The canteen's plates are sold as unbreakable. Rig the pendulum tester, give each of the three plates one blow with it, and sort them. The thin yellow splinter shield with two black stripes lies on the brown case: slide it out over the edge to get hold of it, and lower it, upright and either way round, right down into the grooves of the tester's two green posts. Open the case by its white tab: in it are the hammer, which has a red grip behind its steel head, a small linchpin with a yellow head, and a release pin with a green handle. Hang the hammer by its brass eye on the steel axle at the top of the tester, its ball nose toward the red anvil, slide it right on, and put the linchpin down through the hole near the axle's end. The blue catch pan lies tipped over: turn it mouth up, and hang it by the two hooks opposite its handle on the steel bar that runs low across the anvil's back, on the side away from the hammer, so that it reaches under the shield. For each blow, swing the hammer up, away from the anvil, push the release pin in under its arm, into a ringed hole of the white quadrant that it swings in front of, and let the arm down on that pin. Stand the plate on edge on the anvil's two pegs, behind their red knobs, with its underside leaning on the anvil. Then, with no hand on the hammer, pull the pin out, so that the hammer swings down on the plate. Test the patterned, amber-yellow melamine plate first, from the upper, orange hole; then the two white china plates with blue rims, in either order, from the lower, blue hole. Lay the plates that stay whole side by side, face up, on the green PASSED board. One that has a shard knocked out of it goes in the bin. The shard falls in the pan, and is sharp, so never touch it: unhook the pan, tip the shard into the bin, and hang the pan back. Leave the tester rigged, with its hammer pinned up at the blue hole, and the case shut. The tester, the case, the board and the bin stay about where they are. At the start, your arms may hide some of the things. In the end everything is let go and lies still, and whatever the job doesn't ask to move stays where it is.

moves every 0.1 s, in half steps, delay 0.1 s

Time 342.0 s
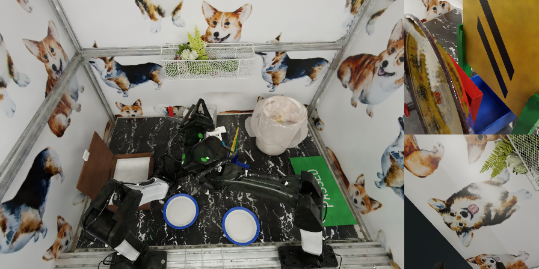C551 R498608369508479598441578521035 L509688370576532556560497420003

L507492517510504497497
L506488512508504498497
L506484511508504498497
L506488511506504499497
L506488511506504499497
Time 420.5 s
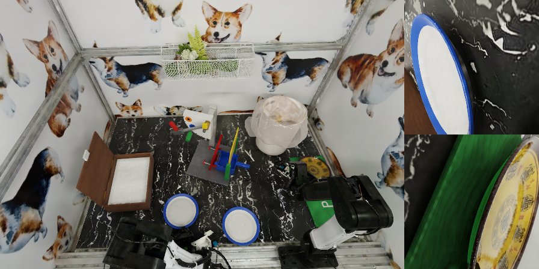C551 R620719362560560553544420541004 L482718307483559579514581443027

R498504505 L497502515505504502500
R497500504 L498500513506502503500
R497498504 L497498511506502503500
R497498504 L497496511506502503500
L498494510
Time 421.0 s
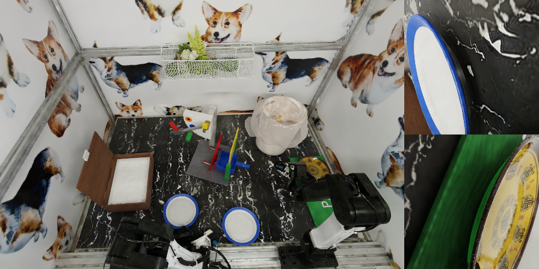C551 R620720363560559554544420540004 L482720307483559579514581443027

L498494510
L498494510
L498494510
L498494510
L498494510
L497494508
L498496505
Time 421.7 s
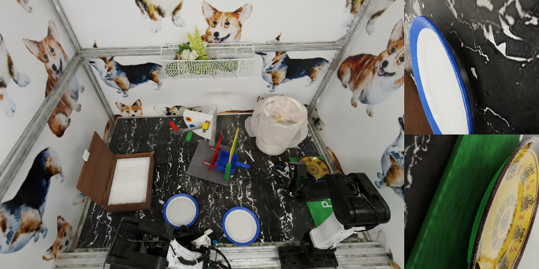C551 R620719363560559554544419539004 L482719308483558580513582444027

L496498502
L496500502
L496500502
L496500500
L496500500
L496500500
L496500500
L496500500
L496500500
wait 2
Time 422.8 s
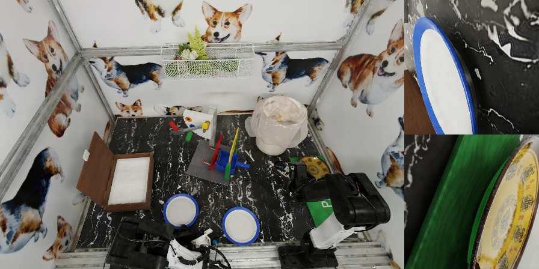C551 R620719363560559554544419539004 L482719309483557581512582444027

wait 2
R499500498500500500519 L498500505
R500500500500500500519 L497502511
R499500498500500500515 L497502515
L499502516
R498504496 L504502516
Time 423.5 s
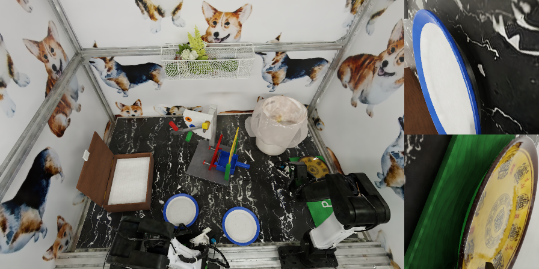C551 R621719363561558554543418538021 L479719310481556581511583445027

R498504496 L508500516497502495500
R498504496 L508500516499502494500
R496504497 L510500515499504494500
R489506492 L510500511499504494500
R484506486 L513498507499504494500
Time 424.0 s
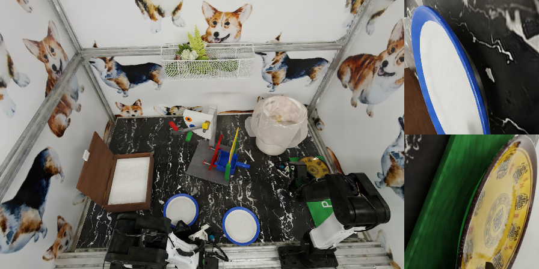C551 R621719363561557554543418538021 L478720313481556580510583445027

R476500479 L515496503499502494500
R469494475 L513496502499502494500
R471486475 L512496501499500494500
R477488474 L512496501499500494500
R481492472496502505500 L512496501499500494500
